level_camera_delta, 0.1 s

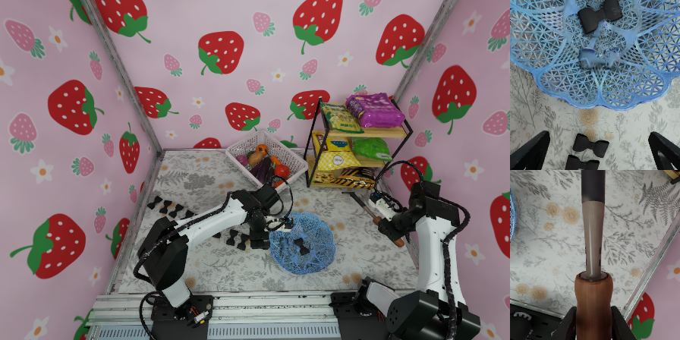R 435 706 327, 1 95 31, 88 -16 45, 30. L 34 776 333, 28 96 0, -3 1 -100, 91. Camera 885, 0 77 63, 100 0 0

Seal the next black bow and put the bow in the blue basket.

R500501500500500500482 L453523486502531493501
